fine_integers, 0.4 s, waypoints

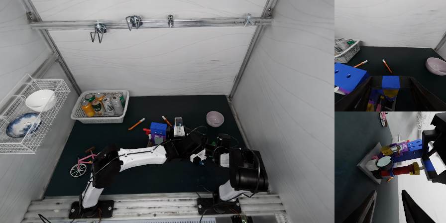R 286 -193 92, 45 87 -22, 35 5 93, 51. L 329 -114 195, 96 5 -26, 5 -100 -2, 71. Camera -138 -58 879, 65 -1 -76, -2 -100 -1
28624,-19295,9188,8907,21939,18863,5105,32863,-11436,19480,-24619,-425,-18759,7135

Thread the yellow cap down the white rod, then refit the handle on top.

28623,-19293,9188,8902,21941,18871,5170,33089,-11451,19593,-24631,-298,-18587,6086
